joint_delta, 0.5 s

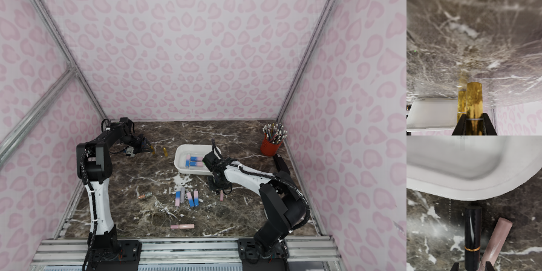R joints 36 93 57 -44 4 25, 256 -135 50, 16 3 -99, 18 -98 0, 26. L joints 3 133 108 -57 38 -98, 479 227 52, 12 -61 -78, 99 17 2, 17. Camera -115 -56 885, 64 -1 -77, -1 -100 1

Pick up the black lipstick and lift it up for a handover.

R495518490529499495500 L499503486505499503483
